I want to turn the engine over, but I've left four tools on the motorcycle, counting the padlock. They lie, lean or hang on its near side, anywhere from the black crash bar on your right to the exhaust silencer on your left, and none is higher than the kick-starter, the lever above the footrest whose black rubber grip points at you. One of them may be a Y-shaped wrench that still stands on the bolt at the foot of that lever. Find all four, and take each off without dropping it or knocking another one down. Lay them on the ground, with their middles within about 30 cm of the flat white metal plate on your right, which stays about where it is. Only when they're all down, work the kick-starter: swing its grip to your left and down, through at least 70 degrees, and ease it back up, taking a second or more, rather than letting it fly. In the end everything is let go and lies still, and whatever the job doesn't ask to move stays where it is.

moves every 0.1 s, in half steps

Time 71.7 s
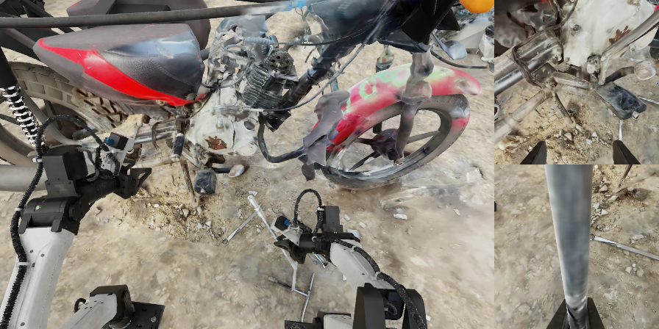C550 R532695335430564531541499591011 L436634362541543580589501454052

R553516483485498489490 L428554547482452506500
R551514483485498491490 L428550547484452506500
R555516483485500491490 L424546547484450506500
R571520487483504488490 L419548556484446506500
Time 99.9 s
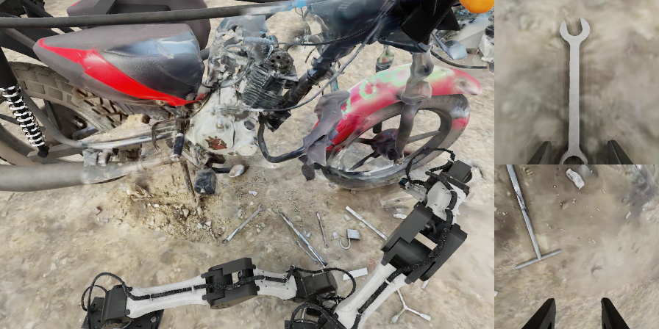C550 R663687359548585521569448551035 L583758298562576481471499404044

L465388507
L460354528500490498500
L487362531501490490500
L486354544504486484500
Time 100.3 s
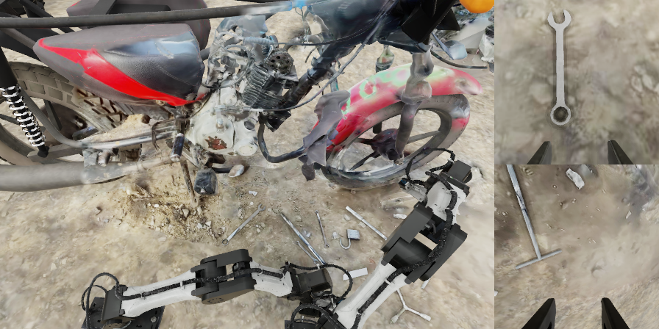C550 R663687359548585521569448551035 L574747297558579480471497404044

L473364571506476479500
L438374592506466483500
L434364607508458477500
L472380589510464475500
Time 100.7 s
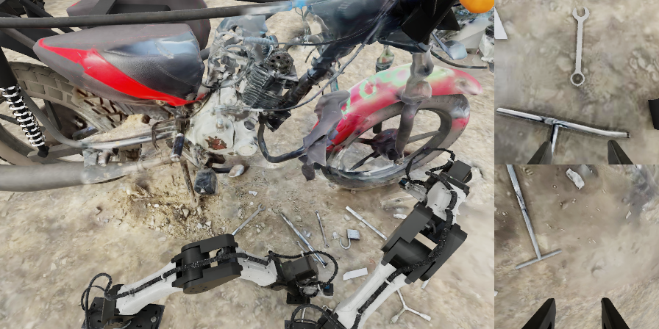C550 R663687359548585521569448551035 L563737304560579485480497402044

L472376585511464473500
L459376580511462473500
L421374580510456477500
L451388571510464477500
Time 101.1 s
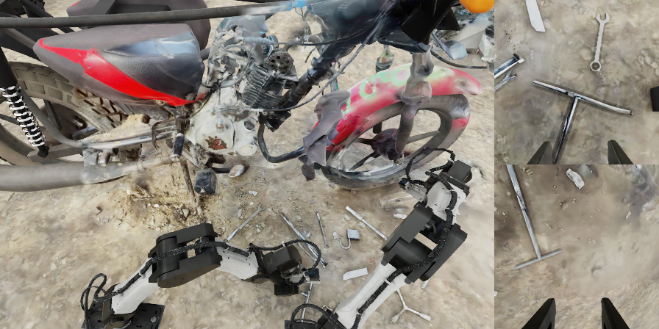C550 R663687359548585521569448551035 L551724312566575497494501400044

L453378575512460475500
L440378570514458475500
L406378565512454477500
L400366568514450475500
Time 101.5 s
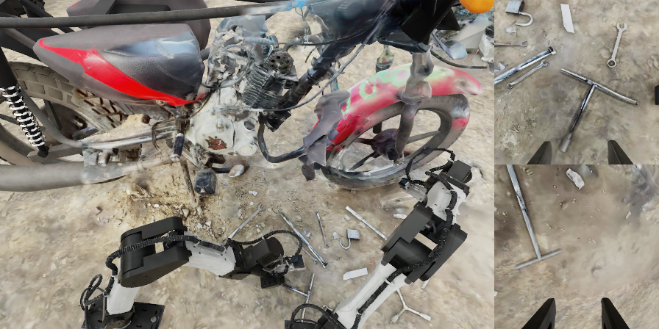C550 R663687359548585521569448551035 L539711317570571509509504400044

L402360568515448472500
L397362562516446474500
L391370557514446477500
L383378553512446479500
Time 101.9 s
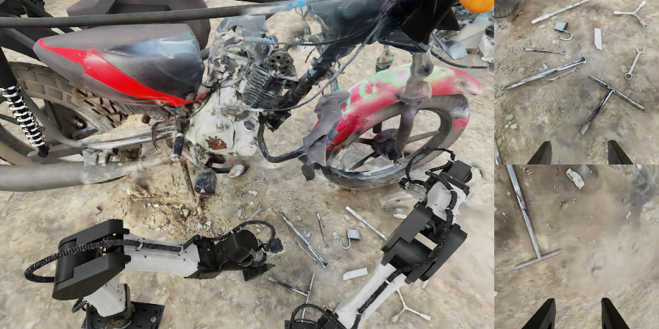C550 R663687359548585521569448551035 L525691322575560527528508404044

L374392550511444485500
L366402545509444489500
L363408543507442491510
L361412541507442493510
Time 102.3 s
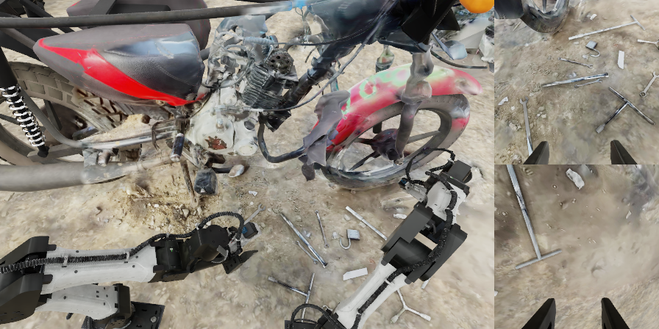C550 R663687359548585521569448551035 L509672326574550545548509412050

L361414541506442495524
L361418541506442497519
L365410543506442497526
L370390547507442493517
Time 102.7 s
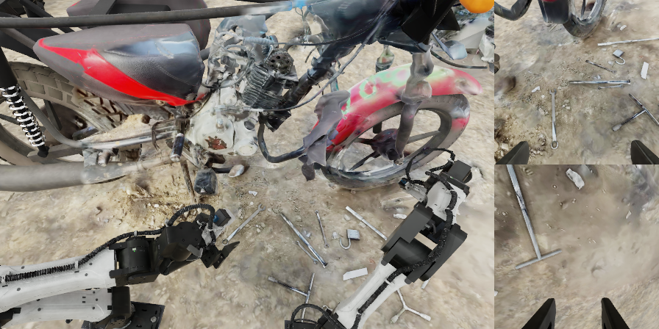C550 R663687359548585521569448551035 L495661328566547559562509422079

L374376552509442489516
L375376554509442489507
L381378556507442491500
L385380555507444493500
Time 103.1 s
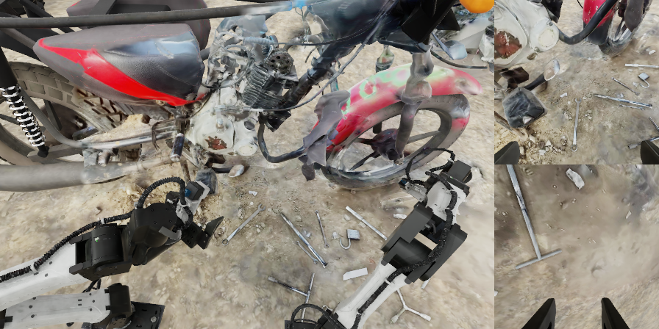C550 R663687359548585521569448551035 L481638335553538575580506440094

L393376558507444491500
L401382562507446493500
L412384567505448493500
L418386568506450495500
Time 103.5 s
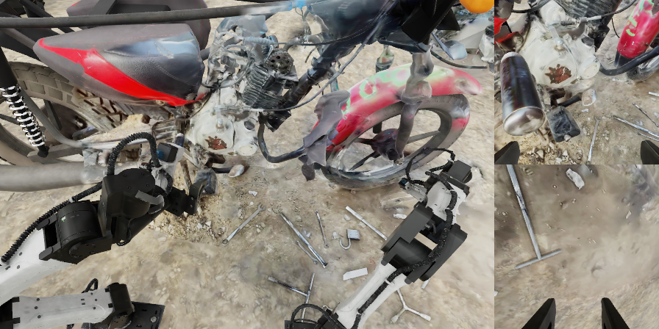C550 R663687359548585521569448551035 L471616345538532587591503459094

L426396567506452495500
L432406563506454495500
L444448550504456496500
L456482540504456496500
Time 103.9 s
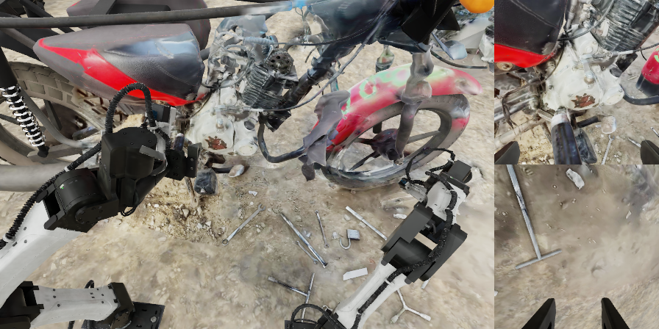C550 R663687359548585521569448551035 L468604355525530592596501473094

L467516531502458498496
L470524527502462498500
L470520521504466498500
L473518515506470495491
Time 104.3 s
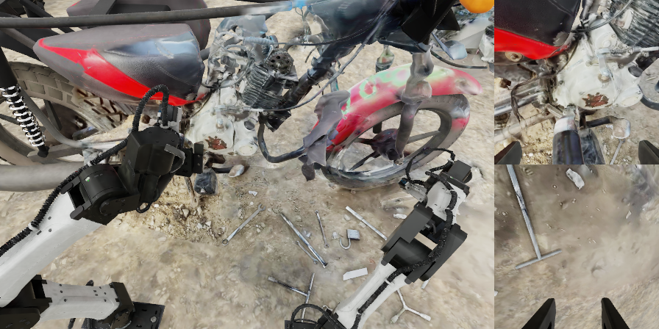C550 R663687359548585521569448551035 L467609360511533594599503487088

L477510510508474495491
L479506510509476493495
L479502508509480493500
L476502506509482493486
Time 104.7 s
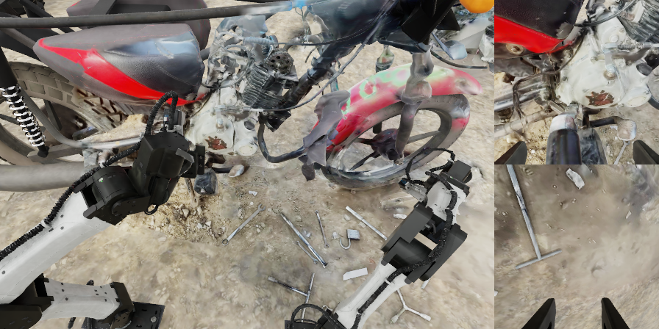C550 R663687359548585521569448551035 L468613362507533594600504491079

L476502504509484493486
L476502502509484493493
L474496500509486493500
L474486498509486491500
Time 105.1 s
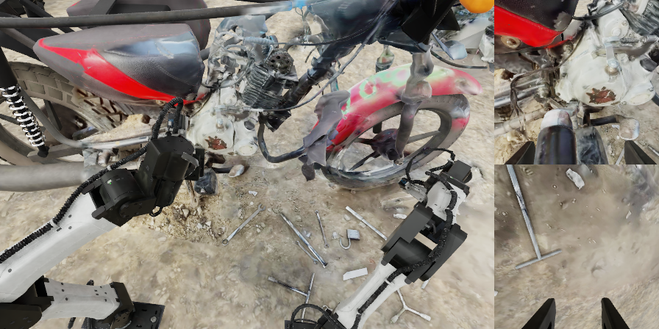C550 R663687359548585521569448551035 L468616363506533594600505492069

L472480497509486491500
L472480497509486491500
L472480497509486491500
L472480497509488493500
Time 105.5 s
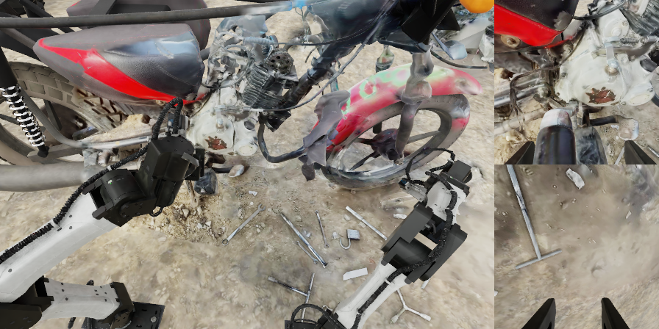C550 R663687359548585521569448551035 L468616363506533594600504493069

L472480497509488493500
L472480497509488493500
L472480497509488493500
L471480495509488493500
L471480495509488493500
L473482495509488493500
L475482494507490493500
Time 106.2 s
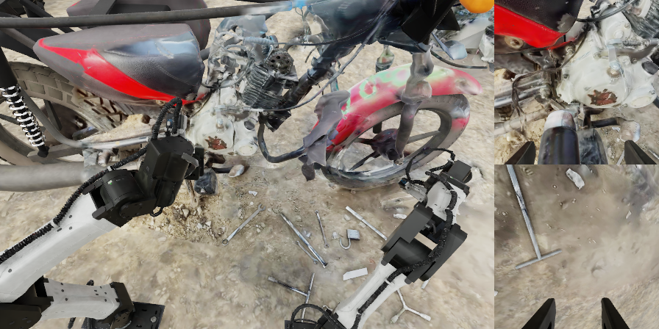C550 R663687359548585521569448551035 L468616363504532595600504494069

L475482494507490493500
L477482494507492493500
L477482494507492493500
L477484494507492493500
L477484494508492495500
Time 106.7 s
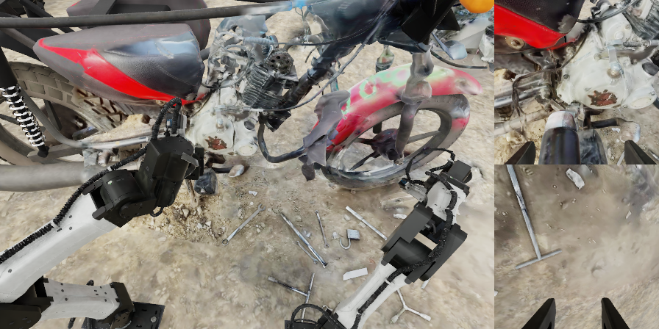C550 R663687359548585521569448551035 L468616363504532595600503494069

L477484494506492495500
L477484494506492495500
L477484494506492495500
L477482494506492495500
L477482494506492495500
L477484494506492495500
L477484494506492495500
L477484494506492495500
L477484494506492495467
